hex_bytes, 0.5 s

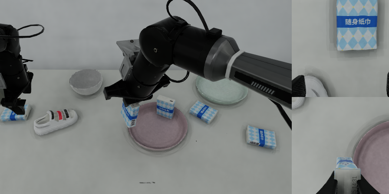R -37 356 350, -32 90 31, 88 16 45, 16. L -359 439 434, -18 98 7, -13 -9 99, 78. Camera 527, 0 70 71, 100 0 0

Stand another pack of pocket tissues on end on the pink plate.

81D82183478C8007ACFFF8B88A48CF7FA8DC82D2A3
